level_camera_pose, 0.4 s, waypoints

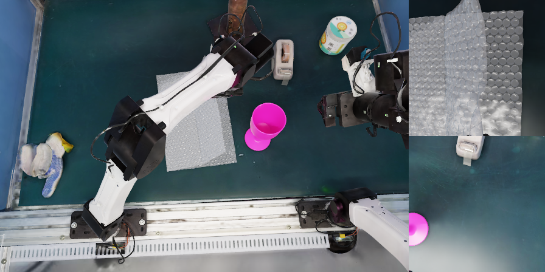R 306 611 270, -10 87 48, 98 0 20, 95. L 25 728 365, -21 93 30, 98 18 12, 8. Camera 831, 0 95 30, 100 0 0
R576653317490587548598500520095 L506682341479593530598518512008

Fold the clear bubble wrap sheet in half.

L506681341480593531598518512000
